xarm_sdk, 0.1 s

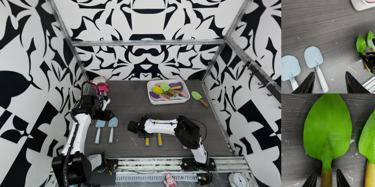R 199 12 22, 26 -19 -95, -1 -98 19, 35. L 269 265 178, 39 -41 -83, -33 -90 29, 55. Camera -118 63 895, 62 -1 -78, -1 -100 0
right.set_servo_cartesian([199.1, 12.0, 21.9, 168.6, -14.7, 2.2])
right.set_gripper_position(308)
left.set_servo_cartesian([268.8, 264.5, 177.7, 160.5, -28.8, -10.4])
left.set_gripper_position(492)

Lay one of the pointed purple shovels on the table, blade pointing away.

right.set_servo_cartesian([194.9, 8.7, 62.9, 167.7, -16.0, 2.3])
left.set_gripper_position(495)
